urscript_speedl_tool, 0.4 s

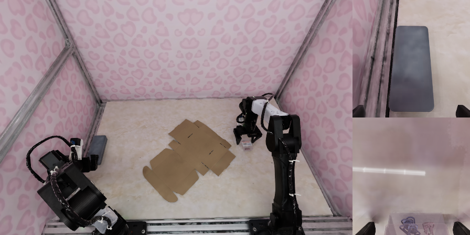R 352 852 545, 2 97 -24, 99 0 10, 79. L -432 779 419, -1 64 76, 100 -2 2, 93. Camera 866, -1 76 64, 100 2 0

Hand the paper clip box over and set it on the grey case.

speedl(in_tool([-0.001, 0.000, -0.002, 0.00, 0.00, 0.00]), a=5) # right
rq_move(42) # right
speedl(in_tool([-0.002, -0.001, -0.001, 0.00, 0.00, 0.00]), a=5) # left
rq_move(0) # left
